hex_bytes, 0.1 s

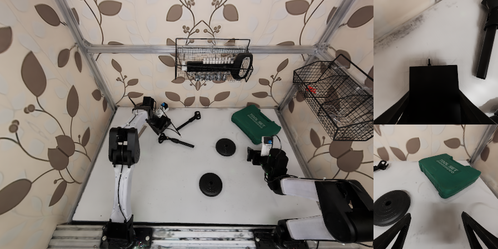R 363 722 423, 5 44 90, 100 0 -5, 93. L -160 772 640, 31 86 41, 79 0 -61, 69. Camera 802, 0 77 63, 100 0 0

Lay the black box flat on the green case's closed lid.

80080080080080080000081D8077DB800800800B05
